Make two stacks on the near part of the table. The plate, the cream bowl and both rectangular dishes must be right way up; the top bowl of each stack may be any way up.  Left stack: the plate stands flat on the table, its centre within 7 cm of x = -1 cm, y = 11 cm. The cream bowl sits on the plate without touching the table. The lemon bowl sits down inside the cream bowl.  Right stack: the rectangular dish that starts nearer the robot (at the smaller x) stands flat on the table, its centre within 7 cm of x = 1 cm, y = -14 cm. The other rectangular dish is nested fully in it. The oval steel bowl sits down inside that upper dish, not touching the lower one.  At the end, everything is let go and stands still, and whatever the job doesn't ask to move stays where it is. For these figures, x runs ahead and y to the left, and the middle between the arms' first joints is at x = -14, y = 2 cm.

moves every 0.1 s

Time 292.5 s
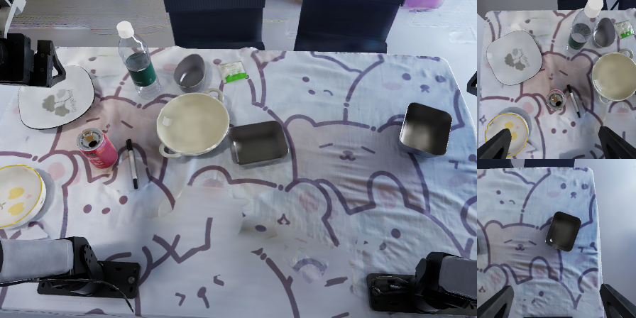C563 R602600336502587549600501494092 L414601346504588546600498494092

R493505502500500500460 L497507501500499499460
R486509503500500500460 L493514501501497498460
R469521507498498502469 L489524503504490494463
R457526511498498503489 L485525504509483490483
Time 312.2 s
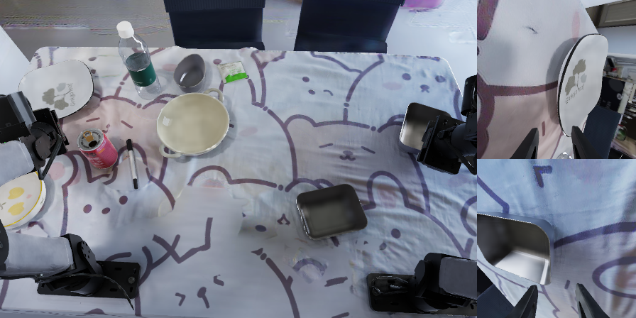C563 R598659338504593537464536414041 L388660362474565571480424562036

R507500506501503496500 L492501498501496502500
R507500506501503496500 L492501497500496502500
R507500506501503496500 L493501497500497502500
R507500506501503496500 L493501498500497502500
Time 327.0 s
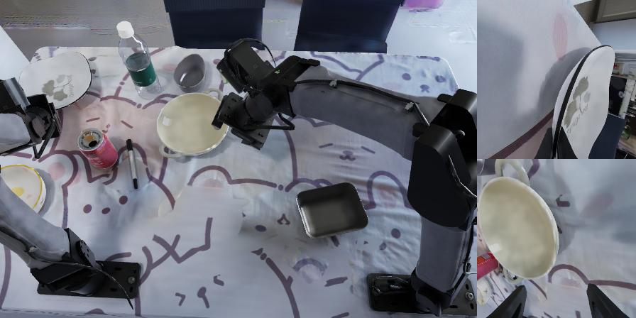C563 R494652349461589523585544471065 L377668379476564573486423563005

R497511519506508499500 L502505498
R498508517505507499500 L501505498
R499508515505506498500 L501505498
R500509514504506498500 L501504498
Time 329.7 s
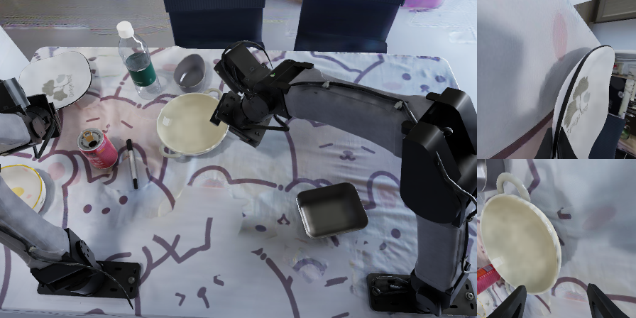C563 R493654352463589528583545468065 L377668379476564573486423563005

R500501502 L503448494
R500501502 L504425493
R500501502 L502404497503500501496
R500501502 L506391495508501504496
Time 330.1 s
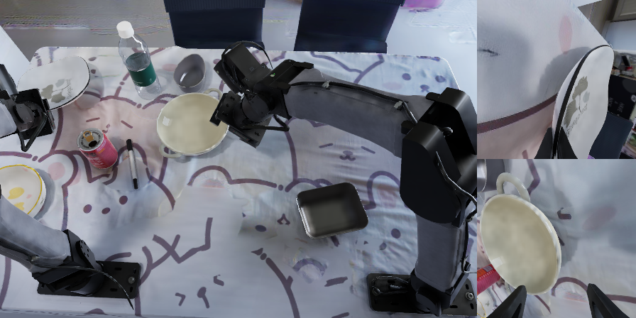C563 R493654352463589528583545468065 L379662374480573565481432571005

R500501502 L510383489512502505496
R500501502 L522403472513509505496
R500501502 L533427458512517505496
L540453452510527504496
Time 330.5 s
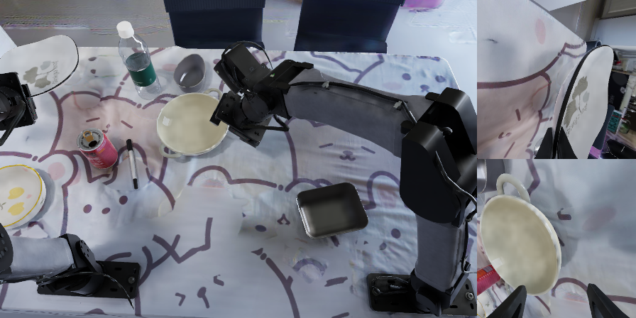C563 R493654353463588529583545468065 L385638364482570570486428568005

L543472451508535503496
L543480455508540503496
L545479459510544503496
L550474463514547503496
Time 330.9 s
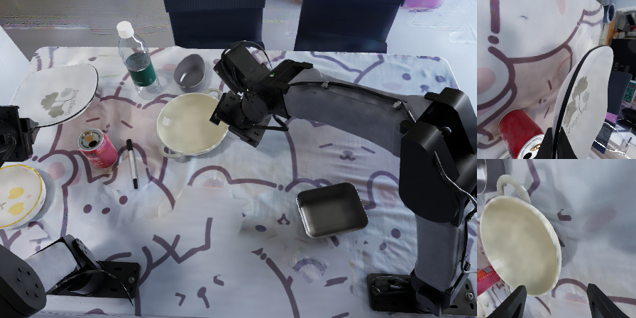C563 R493654353463588529583545468065 L393640346504573568502431573005

L555472465516550503496
L560474466516551502496
L564476465516551501496
L566474465516550499496
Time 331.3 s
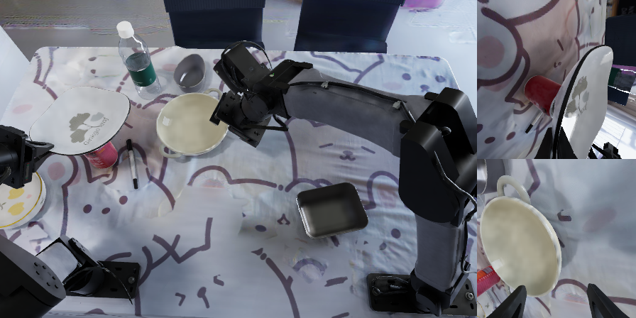C563 R493654353464588529583545468065 L403641335527573563527431567005

L566472467517549497496
L567471469516548495496
L568472471516546493496
L570472472514544491496
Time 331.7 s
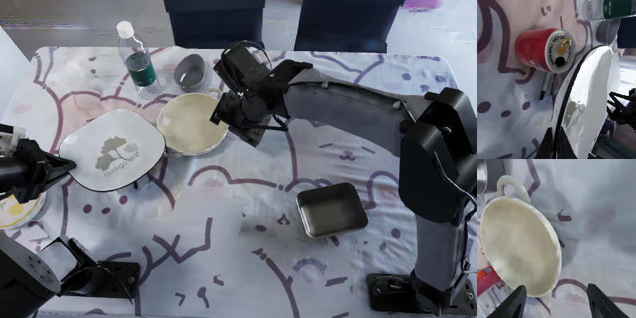C563 R493654353464588529583545468065 L419642323552573545558431543005

L573473472512542489496
L574474472509540487496
L574476472507537486496
L575478471504535485496
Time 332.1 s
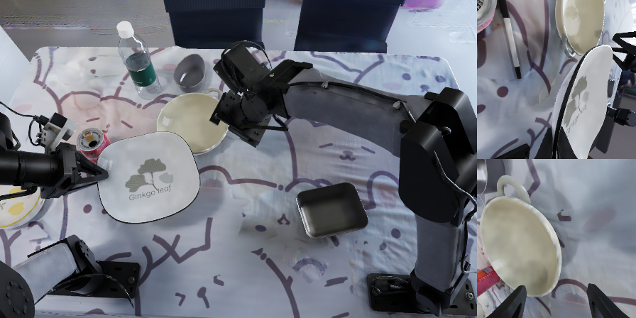C563 R493654353464588529583545468065 L436642317566572519572431509005

L574480469502533485496
L576482470500529485496
L577483472500524485496
L572494476499515485496
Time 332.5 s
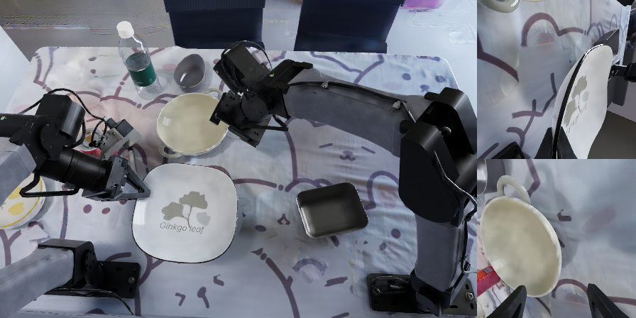C563 R493654353464588529583545468065 L454644309569573494571432483005

L564504480498507485496
L545517490497499486496
L531523499499496487496
L521515507502496487496
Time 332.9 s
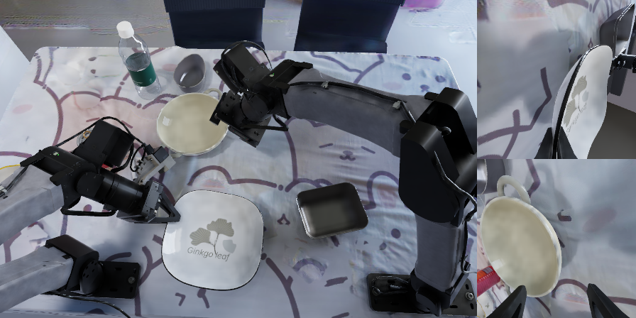C563 R493654353464588529583545468065 L467656300569571484569429483005

L517506510505498487496
L517491509505501487496
L517483506505503487496
L515479502504504487496
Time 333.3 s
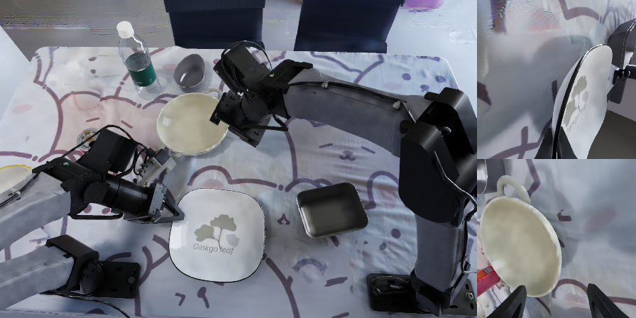C563 R493654353464588529583545468065 L468662303570570490569429486005

L514480499503504488496
L512481497502505489496
L512481496501505489496
L512481496501505489496
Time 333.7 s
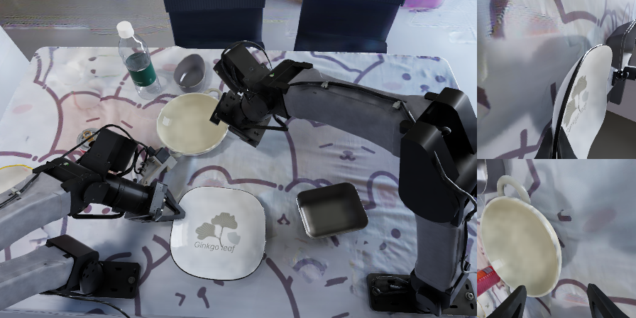C563 R493654353464588529583545468065 L468662304571570491568429485005

L512481496501505489496
L512481496501505489496
L512481496501505489496
L512481496501505489496
L511481496501505489496
L511482495501505490496
L510483496501504491496
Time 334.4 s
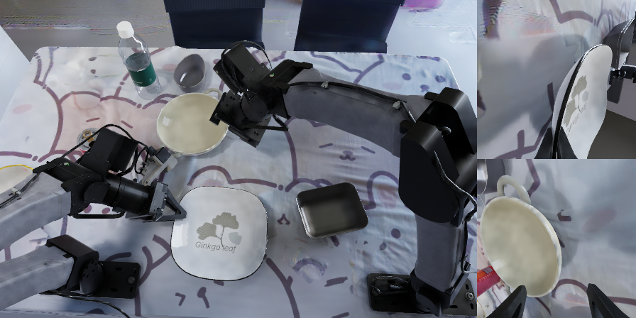C563 R493654353464588529583545468065 L469662304572569491567427485005

L509484496501504492496
L508484497501503492496
L508485497501503492496
L508485497501503492496
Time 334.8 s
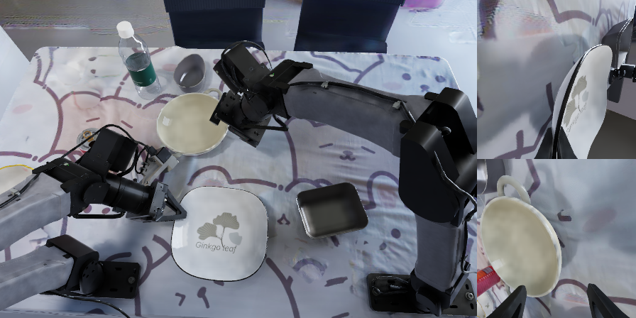C563 R493654353464588529583545468065 L469661304572568491567427484005

L508485497500503492496
L508486497500503492496
L507486497500503492496
L507486497500503492496
L507486496500503493496
L507486497500503493496
L507486497500503493496
R498506503 L507492497500503492496
R496512506 L507497497500503491496
R494521509 L507505496500503491496
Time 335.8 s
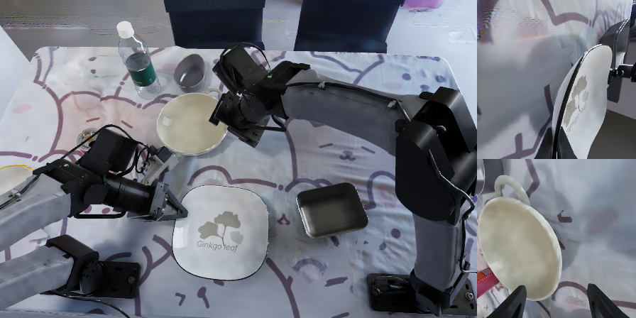C563 R492657354464589529583545468065 L470662304574567491565426482005

R492525510 L506512495499503492496
R491524511 L506512496498503493496
R489521510 L507509498499503493496
R491514509 L508503499501503492496
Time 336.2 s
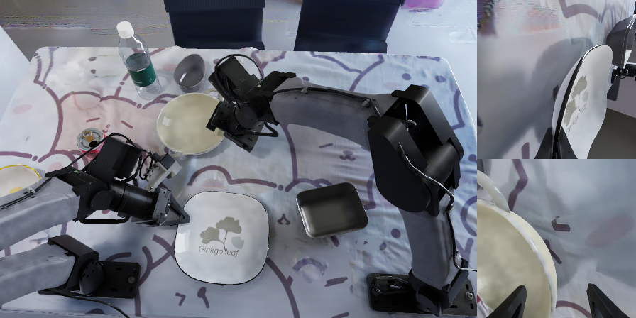C563 R490666356465589528584543467065 L470667303575565490563425483005

R492508508 L505504498501502494496
R495503506 L503503497500501496496
R497499504 L502501497498501497496
R498499502501500501460 L501501497498501498530
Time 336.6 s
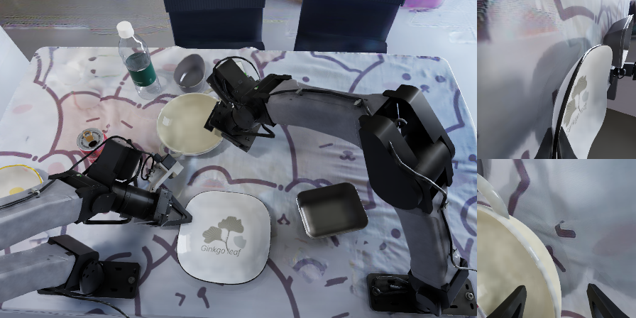C563 R489667357464589529583544467056 L471668303577563490561423481009

R499499502501500500460 L500501497498501498530
R500499501501500500460 L499501497498501499521
R500500501500500500473 L497504496
R501500501500500500484 L496505496498500502500
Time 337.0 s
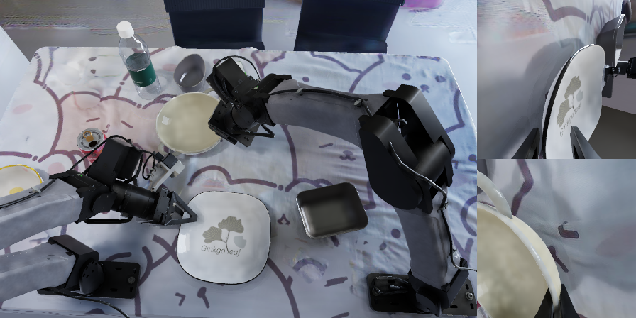C563 R488667358463588529583545468005 L473667303579560489558421480034

R502501500500500499495 L496506496498500502500
R502501500500500499495 L496506497498499503500
R502501500500500499495 L496506496498499503500
R502501500 L489502497498499503500
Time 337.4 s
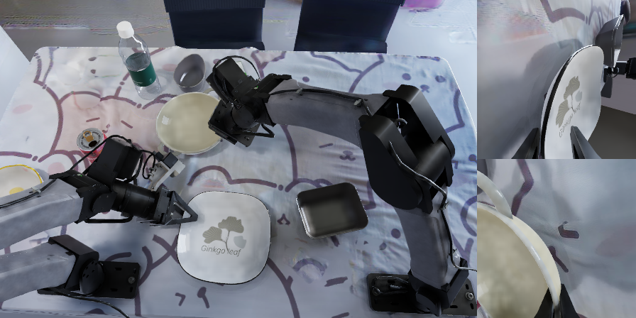C563 R488667358463588529583545468005 L473666304579560489557420480034

R502501500 L482497498498499503500
R502501500 L474489498497500503500
R502501500 L468481497497501503500
R503494499 L464473494497500508500
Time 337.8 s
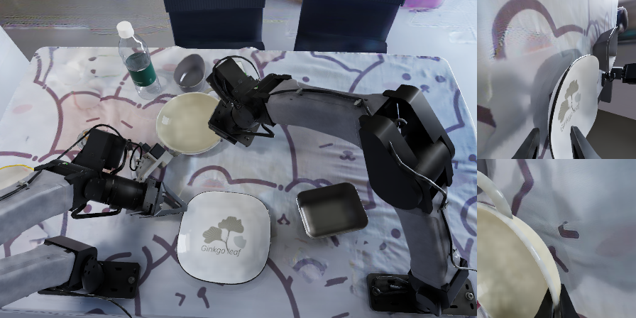C563 R488667358463588529583545468005 L467662309580560495558421481034

R504487498 L462471488495500513500
R507468495 L451478485493497521523
R511449492 L438490486491493529523
R515430482 L430502485489489535512
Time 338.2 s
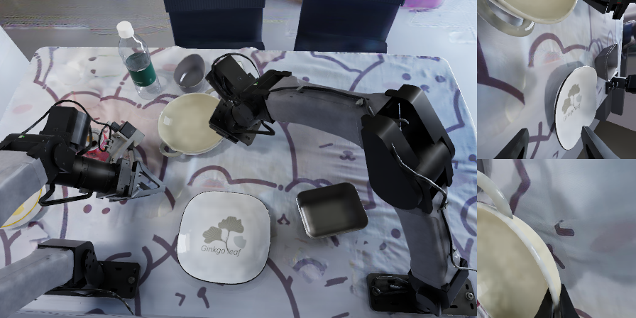C563 R490665356467590527585541466005 L454652315571570506570430484056

R518413473 L429505482487489538500
R518416454503497505495 L430505482487490538500
R514423441506494509495 L428503485488489539500
R511444427506490511495 L427503486488488539500
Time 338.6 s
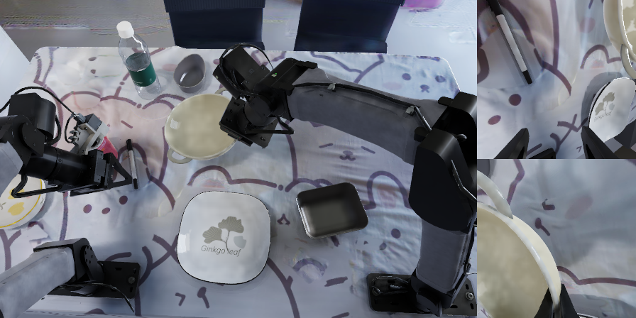C563 R498651343470592526587537468005 L435651318544589514590455497056

R512466421504488509495 L427502486488487539500
R510480424503488508495 L426501487487485539500
R507482430504489510495 L425500488487484539500
R504478434505489513495 L422500489487483538500
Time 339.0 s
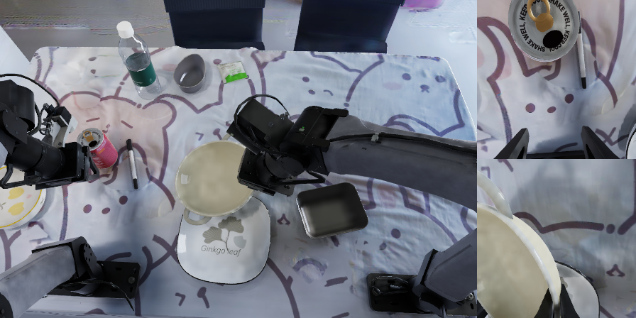C563 R506652316471594518593532480005 L416650321512598516598486511056

R502475436506490515495 L419500492488483537500
R501485443505493515495 L423509494490486530500
R499495452505496514495 L428518498492490523500
R494501473504500514495 L446522497493495516500
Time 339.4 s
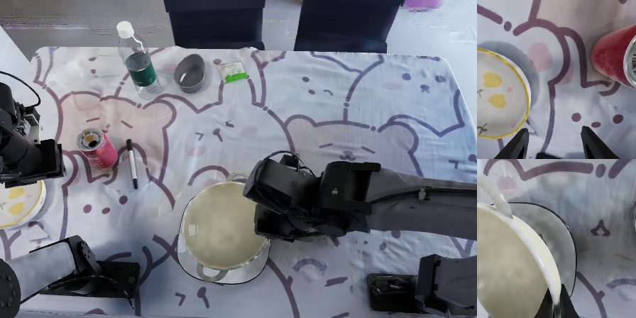C563 R512655295469594515594533491005 L397653323489599512596508527056

R489500490504502514495 L464525493493500512500
R483490502504503515495 L481519489492502509500
R479481506505503516495 L487512486492501507500
R478477505505502516495 L488507485492500506500
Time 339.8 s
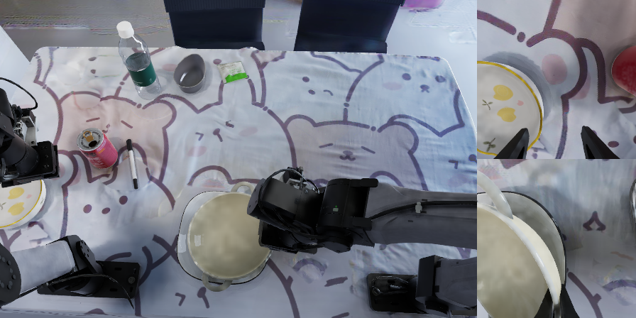C563 R513659294469594516594533490005 L392657326485598514596511527056

R481478504504501515495 L490507483491500505500
R483479502503501513495 L491508481490500505500
R485480502503500513495 L491508480490499505500
R485480502503500513495 L492508480489499504500
